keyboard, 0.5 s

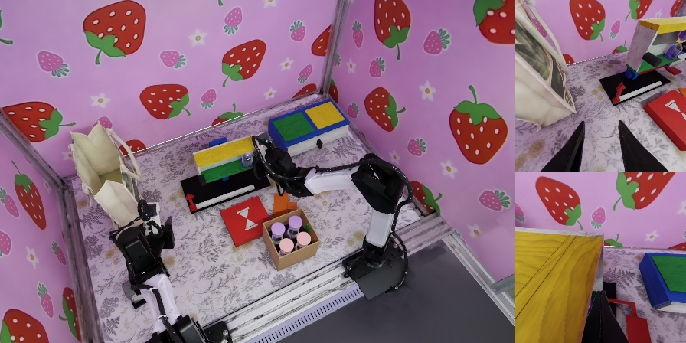R -9 939 701, -50 35 79, 85 3 53, 0. L -293 934 447, 0 42 91, 100 0 0, 45. Camera 1096, 0 83 56, 100 1 0

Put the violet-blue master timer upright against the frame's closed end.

R> a33 f2 s12 e2 l1
